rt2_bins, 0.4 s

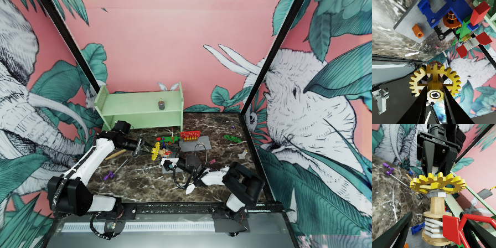R 251 55 189, 51 86 -2, 66 -37 66, 85. L 255 119 224, 2 -86 -51, 85 -25 46, 28. Camera -106 -46 891, 63 -2 -77, -1 -100 2

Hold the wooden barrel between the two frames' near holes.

0 128 128 128 129 128 129 130 128 128 128 128 128 128 255
